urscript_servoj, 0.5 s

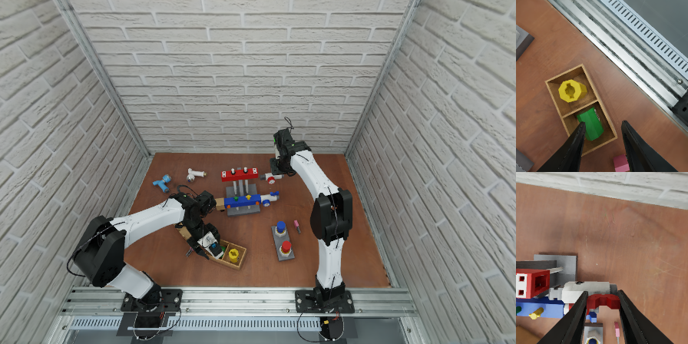R joints 18 115 110 -59 3 7, 467 -161 178, 43 10 -90, 18 -98 -3, 38. L joints -35 90 59 -65 29 101, 146 100 88, -35 -36 -87, -71 71 0, 46. Camera -140 -73 889, 64 1 -77, 1 -100 0
servoj([0.3228, 2.0035, 1.9239, -1.0345, 0.0437, 0.1250]) # right
rq_move(146) # right
servoj([-0.6113, 1.5738, 1.0246, -1.1265, 0.5120, 1.7659]) # left
rq_move(122) # left

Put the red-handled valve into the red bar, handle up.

servoj([0.3254, 2.0113, 1.9657, -1.0046, 0.0854, 0.1395]) # right
rq_move(255) # right
rq_move(118) # left
